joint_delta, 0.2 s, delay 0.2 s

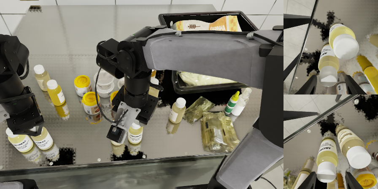R joints 45 93 71 -66 1 -105, 202 -24 107, 1 0 -100, 51 86 1, 48. L joints 3 75 53 -68 1 -113, 204 244 104, 1 0 -100, 90 43 1, 48. Camera -98 16 580, 63 -12 -77, -11 -99 6

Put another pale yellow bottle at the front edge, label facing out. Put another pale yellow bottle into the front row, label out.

R428524586426502517501 L540566627431500489501
